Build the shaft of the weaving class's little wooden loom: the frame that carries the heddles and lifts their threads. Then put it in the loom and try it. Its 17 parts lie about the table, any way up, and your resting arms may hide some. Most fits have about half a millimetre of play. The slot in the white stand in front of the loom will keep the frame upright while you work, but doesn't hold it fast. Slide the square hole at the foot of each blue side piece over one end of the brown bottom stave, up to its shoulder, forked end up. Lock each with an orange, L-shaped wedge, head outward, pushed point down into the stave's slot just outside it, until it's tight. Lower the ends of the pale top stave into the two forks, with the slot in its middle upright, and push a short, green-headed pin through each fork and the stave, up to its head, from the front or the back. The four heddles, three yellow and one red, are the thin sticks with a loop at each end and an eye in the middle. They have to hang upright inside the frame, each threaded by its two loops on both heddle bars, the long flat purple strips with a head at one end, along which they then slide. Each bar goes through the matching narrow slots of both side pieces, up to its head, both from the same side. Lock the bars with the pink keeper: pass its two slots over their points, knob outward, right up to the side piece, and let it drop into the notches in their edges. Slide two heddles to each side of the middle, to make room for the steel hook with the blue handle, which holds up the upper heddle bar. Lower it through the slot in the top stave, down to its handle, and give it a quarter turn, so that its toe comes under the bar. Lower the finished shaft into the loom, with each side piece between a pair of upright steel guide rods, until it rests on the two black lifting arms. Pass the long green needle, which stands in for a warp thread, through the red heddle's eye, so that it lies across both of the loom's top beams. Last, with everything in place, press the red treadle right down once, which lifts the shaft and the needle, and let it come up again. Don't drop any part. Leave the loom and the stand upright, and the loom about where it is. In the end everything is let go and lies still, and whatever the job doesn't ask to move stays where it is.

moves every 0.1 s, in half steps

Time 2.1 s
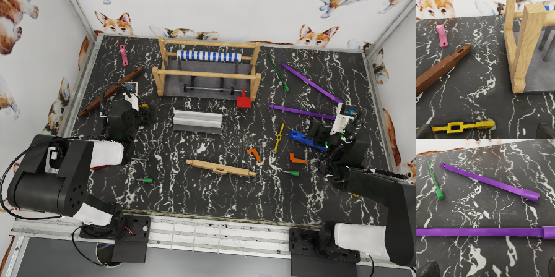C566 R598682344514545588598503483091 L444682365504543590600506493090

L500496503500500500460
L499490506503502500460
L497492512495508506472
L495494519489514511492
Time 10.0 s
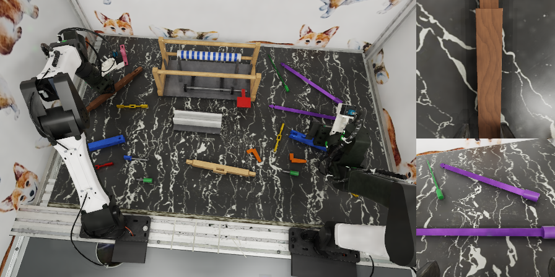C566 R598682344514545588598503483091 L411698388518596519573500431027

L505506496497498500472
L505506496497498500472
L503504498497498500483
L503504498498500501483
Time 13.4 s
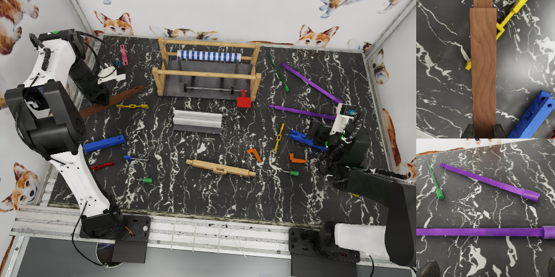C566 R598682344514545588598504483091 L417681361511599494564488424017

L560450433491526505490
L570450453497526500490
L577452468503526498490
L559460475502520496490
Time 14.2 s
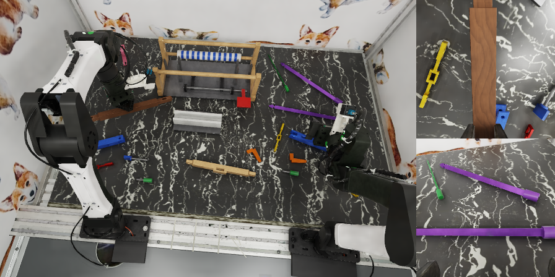C566 R598682344514545588598504483091 L440676354511599490543487411017

L565458502515512491490
L567454508517514489490
L579448510519516488490
L567448511517514489490
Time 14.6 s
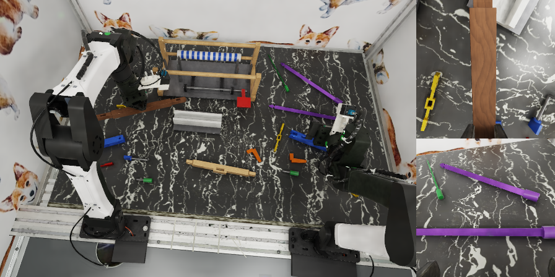C566 R598682344514545588598504483091 L451675354513599492534488407017

L572446508519514488490
L575444508520514487490
L584444503519518485490
L566448504517512487490
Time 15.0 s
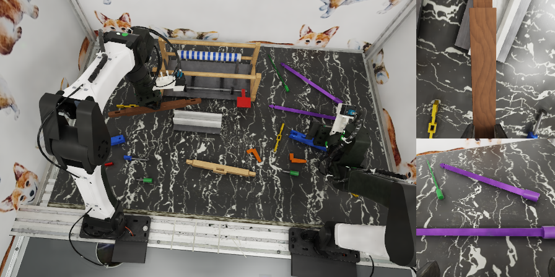C566 R598682344514545588598504483091 L463673354517598494524490403017

L570448502517514487490
L572448498517516487490
L583446496518518484490
L567446498516514485490
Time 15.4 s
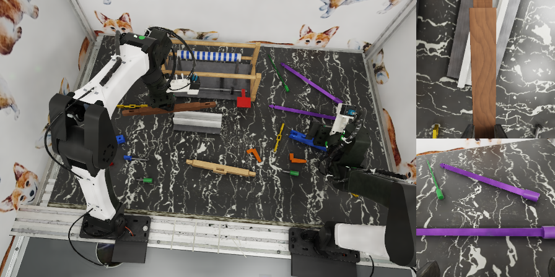C566 R598682344514545588598504483091 L474673352520598495514492401017

L570452499515516483490
L573462499513520485490
L584470498513526485490
L570474499512522486490
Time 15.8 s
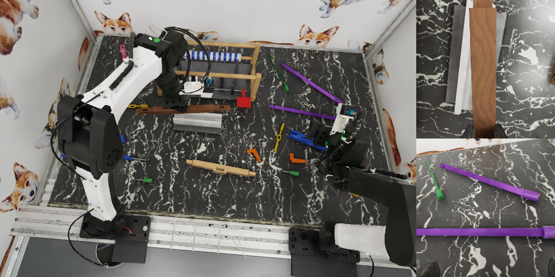C566 R598682344514545588598504483091 L485671349524597496504495400017

L563494517513522487490
L551510534513522490490
L547516544514522492490
L539506538514518492490
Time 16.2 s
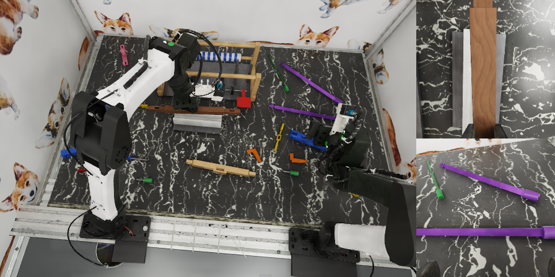C566 R598682344514545588598504483091 L492675352526597496494497400017

L525504526512514493490
L515502519508508494490
L507508515505504496490
L503514510
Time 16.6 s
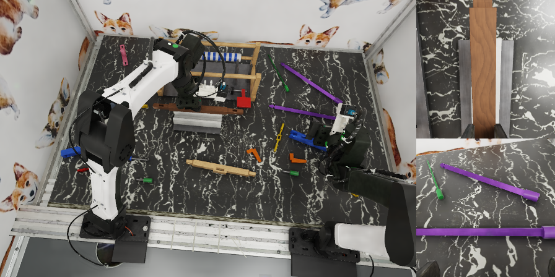C566 R598682344514545588598504483091 L494677354527596498491500400017

L499516506
L498516504
L499514506500502500490
L499512506
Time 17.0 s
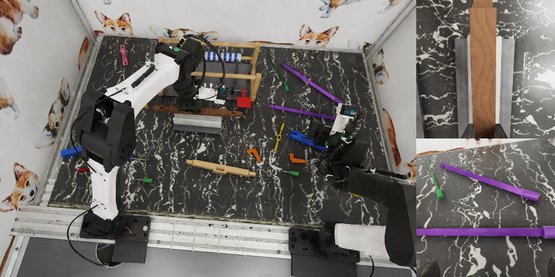C566 R598682344514545588598504483091 L494680354526596497491499400017

L499510508
L498504507
L498500507
L498498504
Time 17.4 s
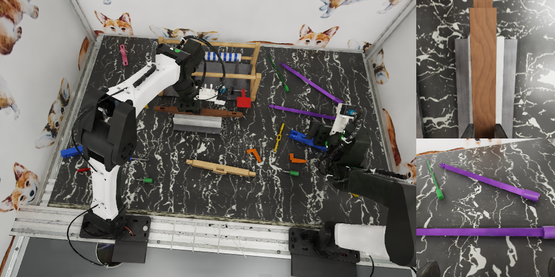C566 R598682344514545588598504483091 L494682354526596497491499400017

L498498504
L497498502
L497498502
L497498502
L497496502
L498496504
L500496503
L500496503
L500496503
L500496503
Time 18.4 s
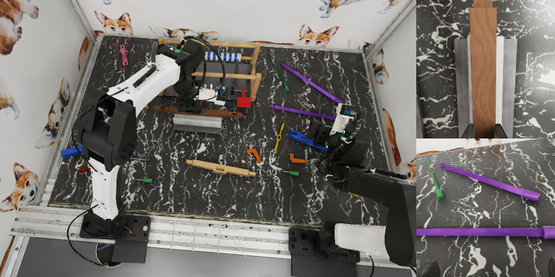C566 R598682344514545588598504483091 L494682354526596497490500401017

L501496502
L501496502
L501496502
L501496502
L501496502
L501496502
L501496502
L501496502
L501496502
L501496502
L502496503
L502496503
L502496503
L502496503
L502496503
L502496503
L501496502
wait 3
L500498503
hold
L500502503
L498506504
L498512504
L497518502
L496522501
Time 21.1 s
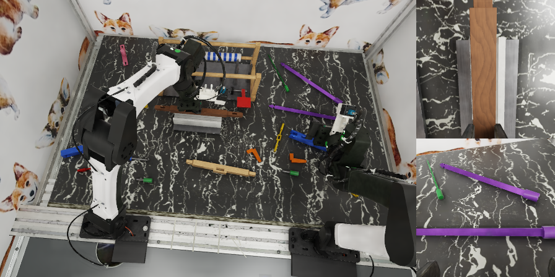C566 R598682344514545588598504483091 L494682355527596498489501401017

L494528499
L494528495
L492528493
L491528492496498501490
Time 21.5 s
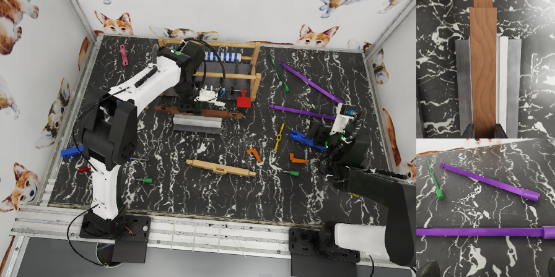C566 R598682344514545588598504483091 L494684354527596498489501401017

L491524492
L492518493
L494514495
L494514495
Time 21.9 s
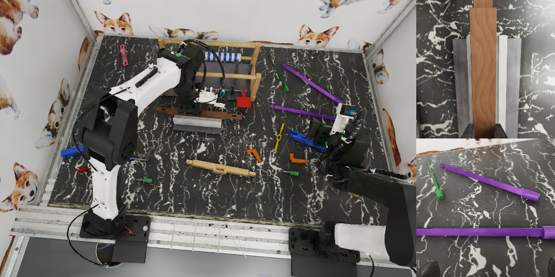C566 R598682344514545588598504483091 L494685354527596498489501401017

L494514495
L492514493
L494512495
L495510496
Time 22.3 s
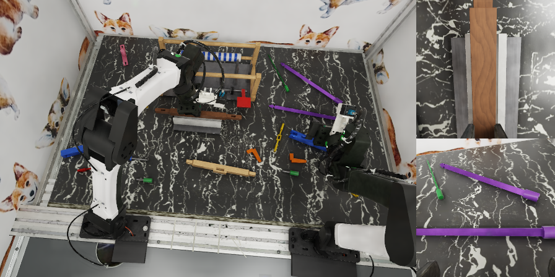C566 R598682344514545588598504483091 L494686354527596497489500401017

L495508496
L495508496
L495508496
L496508495
L496508495
L496508495
L496506495
L496506495
L496506495
L498506497
L498506497
L498504497
L498504497
L498504497
L499504498
L499504498
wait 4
L497504500
L497502500
hold
